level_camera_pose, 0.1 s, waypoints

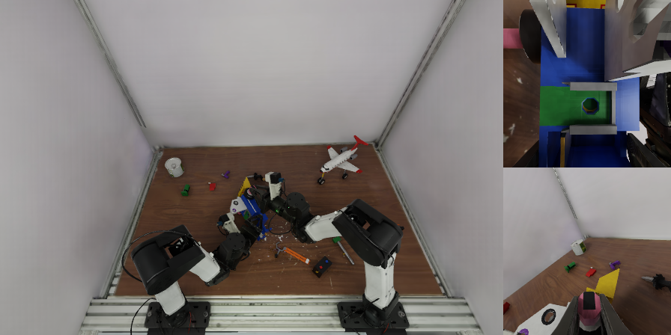R -17 725 492, -75 5 66, 63 36 69, 22. L -14 802 394, 47 28 84, 36 -93 10, 72. Camera 879, -3 77 64, 100 4 0
R496681373425505566563536569022 L496701349547528584536407510072

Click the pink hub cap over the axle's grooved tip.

R496681373425506566563536569037 L497701348548527583535407510062
